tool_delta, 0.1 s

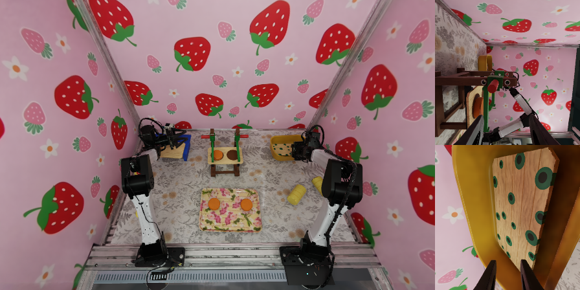R 435 811 637, -7 73 68, 3 68 -73, 29. L -178 693 641, 95 1 33, 0 -100 2, 53. Camera 893, 0 77 64, 100 0 0

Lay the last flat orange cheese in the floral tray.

R483480440504502490542 L500500500500500500499
